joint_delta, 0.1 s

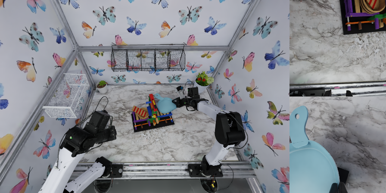R joints 7 103 69 -13 -30 -6, 448 -160 124, 52 57 -63, 52 -80 -30, 4. L joints -29 48 73 -86 0 -37, 138 232 261, 43 -23 -87, 8 -95 29, 18. Camera -117 68 881, 63 0 -78, -1 -100 0

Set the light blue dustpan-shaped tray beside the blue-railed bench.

R509522481509487497496 L500500500500500500501
